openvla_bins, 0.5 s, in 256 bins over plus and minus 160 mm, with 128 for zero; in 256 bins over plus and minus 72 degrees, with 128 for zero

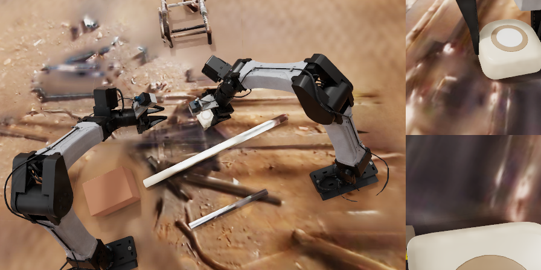R 23 -70 903, -40 52 76, -43 -83 35, 69. L -139 -73 853, 88 -15 45, 32 89 -33, 33. Camera 856, -9 -31 -95

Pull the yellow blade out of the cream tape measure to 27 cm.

139 120 124 133 144 180 150 128 128 128 128 128 128 87
